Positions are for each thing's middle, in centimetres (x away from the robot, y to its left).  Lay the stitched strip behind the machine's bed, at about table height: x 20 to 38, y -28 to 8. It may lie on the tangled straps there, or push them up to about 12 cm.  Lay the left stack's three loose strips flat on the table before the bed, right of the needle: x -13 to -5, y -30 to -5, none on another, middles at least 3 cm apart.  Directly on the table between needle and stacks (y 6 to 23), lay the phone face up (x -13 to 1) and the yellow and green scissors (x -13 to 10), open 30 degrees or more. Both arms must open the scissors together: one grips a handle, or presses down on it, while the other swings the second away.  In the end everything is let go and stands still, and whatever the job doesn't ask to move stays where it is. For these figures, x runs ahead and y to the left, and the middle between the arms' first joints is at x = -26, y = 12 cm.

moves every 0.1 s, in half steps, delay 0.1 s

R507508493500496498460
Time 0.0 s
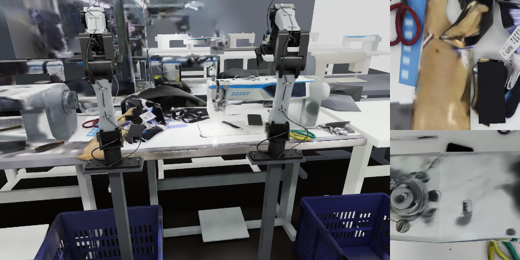C522 R582550559495587548599499512092 L409553541498589545600498509092

R516514486498494498460
R535530465499484492465
R550538449502474488483
R563554430507462483492
R566566423507452479500
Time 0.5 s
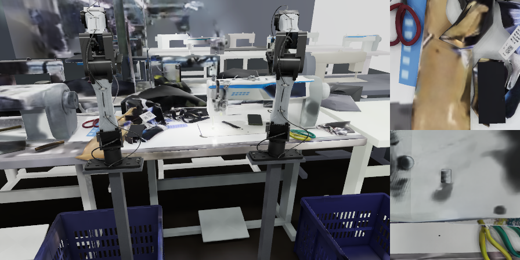C522 R590559553497590543599497515036 L409553541498589545600498509092

R564580422507444477500
R560586432510440473500
R556598445510438471500
R553606453508436471500
R551616471506436473500
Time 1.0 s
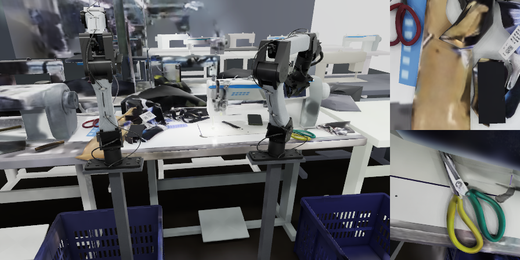C522 R606580536499591541592485536036 L409553541498589545600498509092

R548622487506438475500
R539614497505444479500
R529606498502452484500
R518572503504462488500
R510548503505472493500
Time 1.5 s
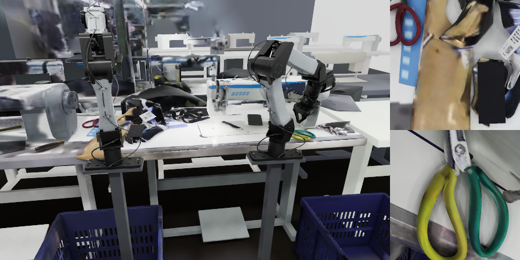C522 R617606532499591541574473561036 L409553541498589545600498509092

R505520505507482495500
R501506504507490497500
R501498506506494499500
R501496506506496499500
R501496506506498499500
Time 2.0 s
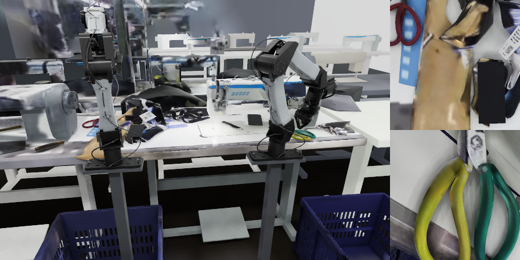C522 R618610532498591541568472568036 L409553541498589545600498509092

R501496506
R501496504
R499496504
hold
hold
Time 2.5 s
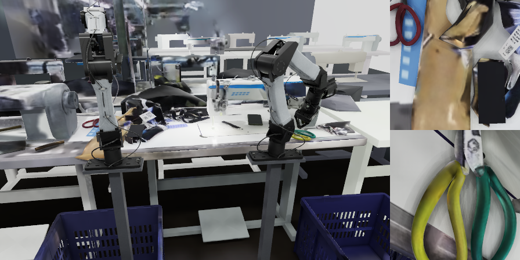C522 R618610533497590543567470568036 L409553541498589545600498509092

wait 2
R498510498497502506500
R499522496494502511500
R493550491487504522500
R490572488481506534500
R486566488481506532500
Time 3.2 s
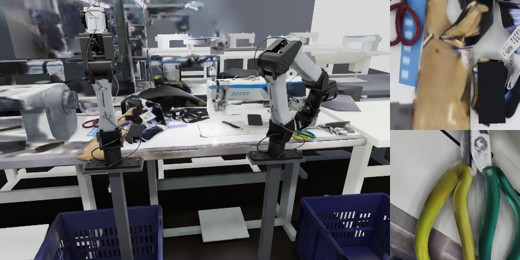C522 R617615532491591540570477568036 L409553541498589545600498509092

R484550488484506526500
R487534490487506518500
R487530490490504517500
R487528490490504517500
R489528490490504515500
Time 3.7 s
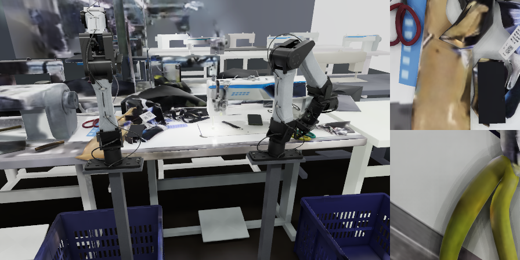C522 R614623530477592531572494569036 L409553541498589545600498509092

R491524493490504513500
R491520493492504511500
R491520493490502511500
R491520493491500509500
R491520493491500509500
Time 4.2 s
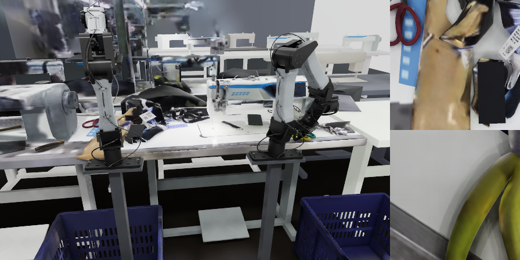C522 R614625530474592531574498568036 L409553541498589545600498509092

R491520493491500507500
R491520493491500507500
R491520493491500507500
R491520493491500507464
R491520491491500507464
R497520493491500505487
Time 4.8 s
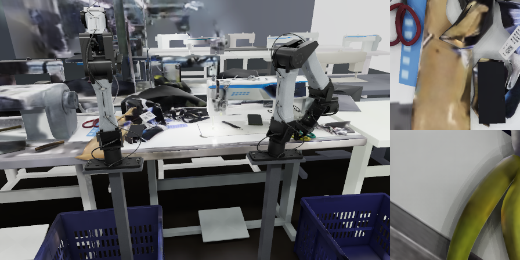C522 R613625530473591530574500567014 L409553541498589545600498509092

R497520493491500505487
R497518493492500503487
R497520492492500503490
R497520490492500503490
R497520490492500503490
R495520491492500503490
R495520491492500503490
R495520491492500503490
R497520490492500503490
R495520489492500503490
R495520491492500503490
R495520491492500503490
R495520491492500503490
R495520489492500503490
R497520490492500503490
R495514489492500503490
R495506491492500503490
R497492492492500503490
R497478490492500503490
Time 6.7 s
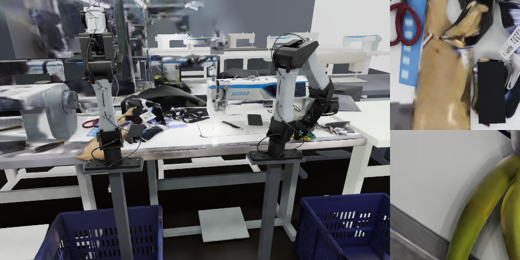C522 R613625530472591531574500567014 L409553541498589545600498510092

R487460492492500501490
R478446499494502497490
R452434509497502490490
R425430516500504486490
R394440507497506490490
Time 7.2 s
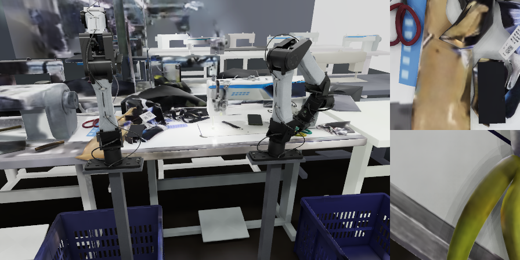C522 R606618529471592526573503569014 L409553541498589545600498510092

R376456494495508495490
R385472488492514499490
R395482485490520501490
R410492481488524500490
R419496476486526500490
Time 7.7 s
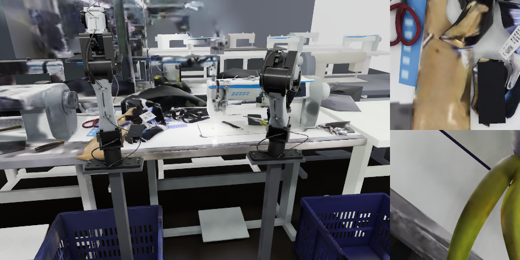C522 R581610529475593525568499573014 L409553541498589545600498510092

R430498468486524500490
R436498467486520498490
R439500463488512496490
R441500461490506497490
R441500461492502497490
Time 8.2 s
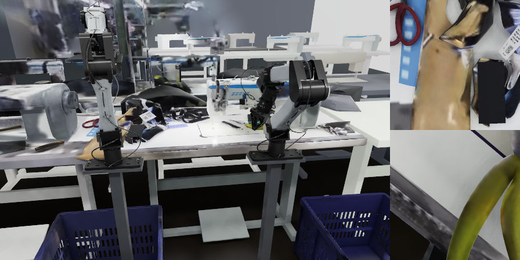C522 R563610522474595518566504575014 L409553541498589545600498510092

R441498463494500497490
R436494469498500498490
R429492474502502500490
R416486482504510501490
R403482488506518501490
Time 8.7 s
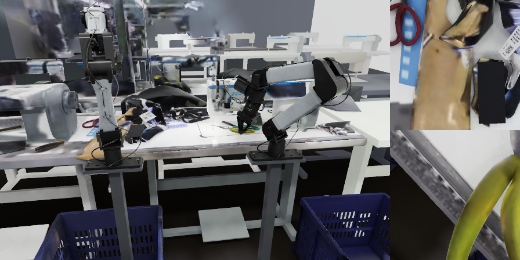C522 R547611513471595510555508583014 L409553541498589545600498510092

R383474499512534504490
R363462511517548507490
R362470517519560507490
R366480521521564507490
R374498520525566508490
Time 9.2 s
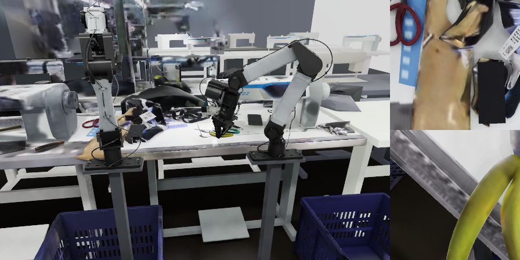C522 R523613508477596514564504576014 L409553541498589545600498510092

R376506521527564510490
R396512519527556512490
R414514520524548514490
R445508520520534513490
R461504521519522511490
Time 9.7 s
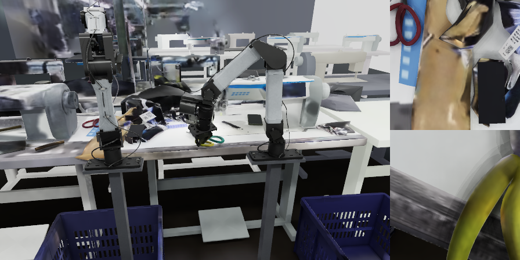C522 R504622508486595528584497554014 L409553541498589545600498510092

R473500518517514510490
R478508513513508508490
R487510506510504503490
R497514504506502499490
R504512501505502497490
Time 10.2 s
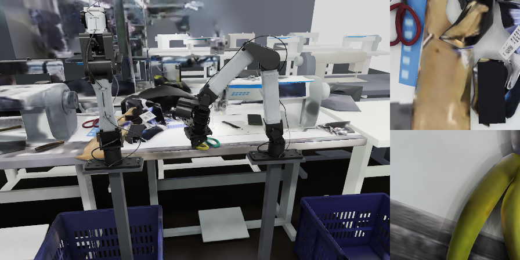C522 R500625510482592535588499548014 L409553541498589545600498510092

R506510501
R506510499505500497490 L510508497498500498466
R506510499505500495490 L521514497497500495466
R506510499505500495523 L552534489489502490461
R506510499505500495523 L577548485486502486476
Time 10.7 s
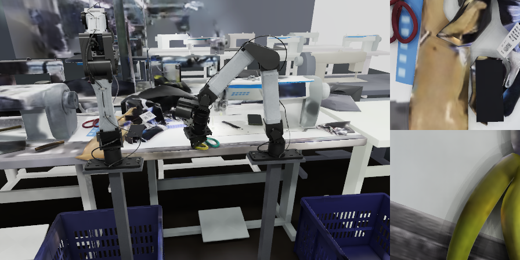C522 R499625510482592535588499547016 L411555540499590543600497509053

R506510499503500496517 L603564474482500481489
R505512495 L613572470479496479500
R505512495 L621576463477494478500
R507512495 L621578463477492480500
R505500495498500500500 L621580457477490480500
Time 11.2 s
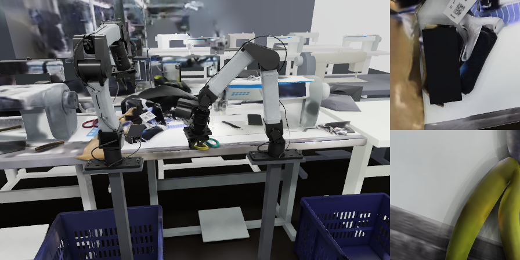C522 R499625511482591537588498547035 L434570535513595528599486502035

R501488496500500502500 L620578453475488480500
R495468495499500510500 L619578446475488480500
R490446497499500518500 L619576444475488480500
R505434507499500518500 L622578439470488482500
R520426519501500518500 L622580435468488481500
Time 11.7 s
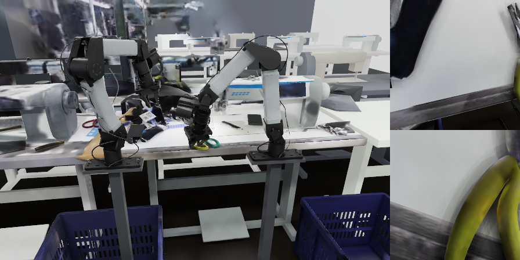C522 R499623511480591537588501547035 L460587526523596514597477503035

R553436536508502517500 L622586435468488483500
R581448554512504518500 L621586434468486483500
R588462561523508525500 L607580447472486486500
R578468562530510533500 L593572457475484490500
R562478549531510525500 L576562477480486495500
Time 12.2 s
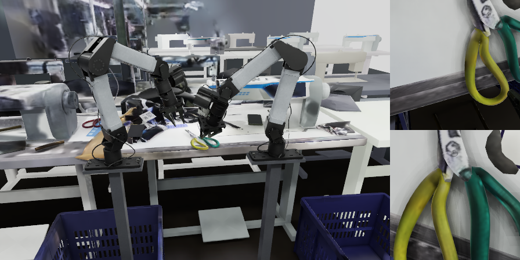C522 R512616517468585541589512544035 L486604516534594502594466508035

R546480543528510516500 L566558489486490498500
R524480532521508509500 L549546497490492501500
R512478526515506506500 L539534497492494501500
R505476521512506504500 L526514500
R503476519510504503500 L520500503
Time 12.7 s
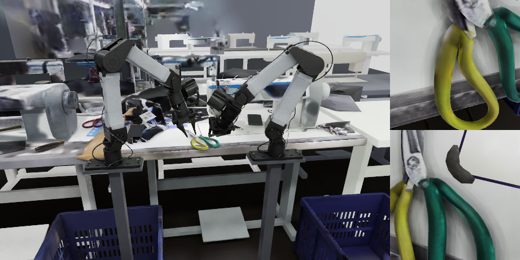C522 R520616520463578550589515543035 L497614514534594497593467515035

R501476518509504505500 L518492505
R502476516507504505500 L518490505
R500480514508504503500 L518490505
R501488508 L518490505
R499492506 L514492504
